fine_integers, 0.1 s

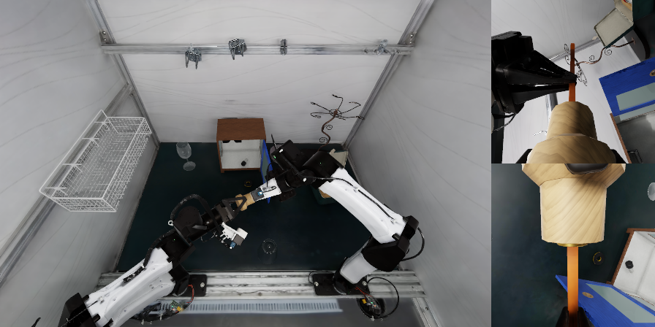R 246 -23 285, 24 43 -87, 81 41 43, 6. L 204 72 282, 56 -83 2, 36 23 -90, 54. Camera -130 65 883, 64 -1 -77, -1 -100 1
24552,-2285,28471,-15102,-26306,-8006,634,20409,7247,28245,-1409,18049,-16005,5366

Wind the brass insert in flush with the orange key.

24554,-2689,28475,-14958,-26359,-7917,0,20703,7142,28630,-2564,18124,-16770,1266
